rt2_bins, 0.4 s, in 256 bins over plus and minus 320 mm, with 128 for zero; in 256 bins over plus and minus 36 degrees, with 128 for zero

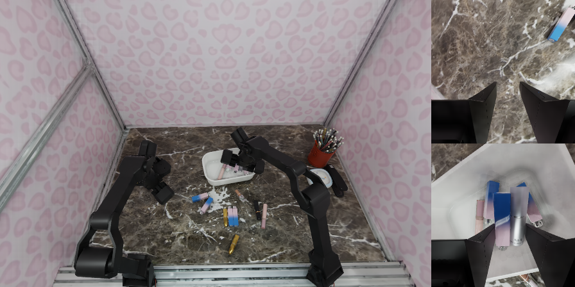R 427 -56 63, 27 16 -95, -22 -95 -22, 36. L 298 282 131, 25 -1 -97, -69 -71 -17, 32. Camera -112 56 884, 64 -1 -77, -2 -100 0

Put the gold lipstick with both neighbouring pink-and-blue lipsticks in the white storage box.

0 128 128 135 128 128 128 57 128 128 128 128 128 128 161
